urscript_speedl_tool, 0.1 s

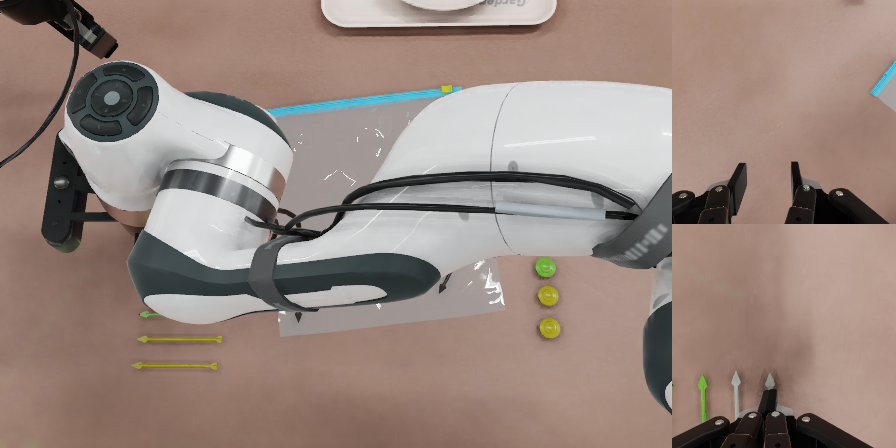R -220 849 302, -12 99 5, 2 -5 100, 2. L -292 739 506, 18 97 19, 74 -1 -68, 40. Camera 865, -2 94 35, 100 2 0

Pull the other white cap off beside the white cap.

speedl(in_tool([0.004, -0.002, -0.005, 0.00, 0.00, 0.00]), a=5) # right
rq_move(255) # right
speedl(in_tool([0.000, 0.000, 0.000, 0.00, 0.00, 0.00]), a=5) # left
rq_move(141) # left
